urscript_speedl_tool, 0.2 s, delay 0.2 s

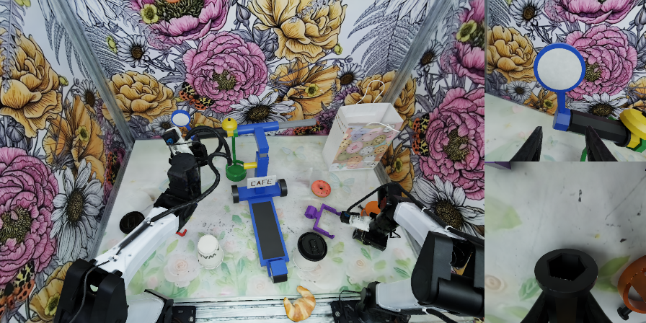R 436 828 341, 1 100 6, 47 -6 88, 32. L -159 538 529, -13 1 99, 93 -35 13, 44. Camera 860, 0 77 64, 100 0 0

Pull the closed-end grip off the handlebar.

speedl(in_tool([0.001, 0.003, 0.002, -0.02, 0.00, 0.00]), a=5) # right
rq_move(203) # right
speedl(in_tool([0.000, 0.000, 0.000, 0.00, 0.00, 0.00]), a=5) # left
rq_move(136) # left
